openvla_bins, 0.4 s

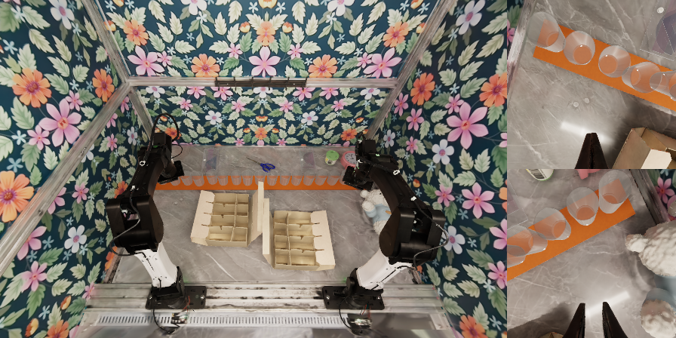R 408 62 881, 16 33 93, 89 36 -28, 17. L -332 38 896, -11 35 93, 94 -28 22, 0. Camera 883, 0 -63 -78

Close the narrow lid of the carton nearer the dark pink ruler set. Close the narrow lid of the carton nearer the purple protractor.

81 188 78 116 94 115 0 181 174 88 118 168 149 0
